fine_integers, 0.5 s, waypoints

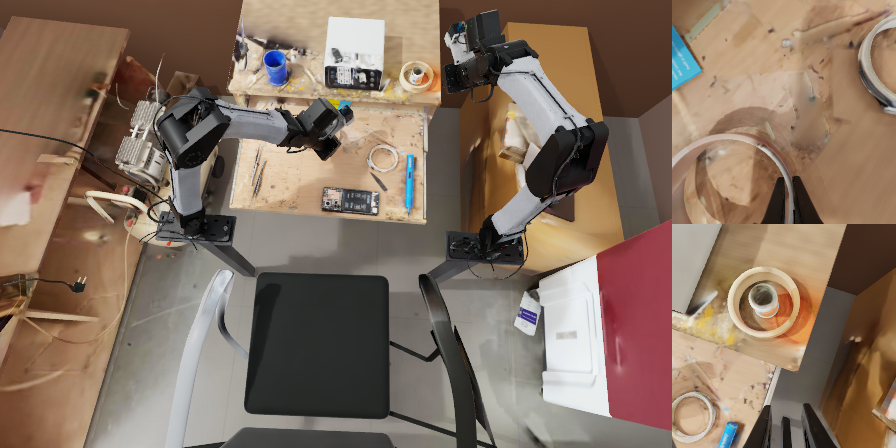R 392 -256 198, 47 17 -87, 34 -94 0, 23. L 278 34 35, 35 -43 -83, -77 -64 0, 7. Camera -267 4 985, 30 1 -95, 7 -100 1
39151,-25638,19849,-29033,-5106,-7754,2290,27841,3449,3545,25227,-11853,7633,732

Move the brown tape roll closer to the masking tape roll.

39154,-25638,19859,-29029,-5106,-7763,2304,28349,2784,2398,25117,-11770,7861,0
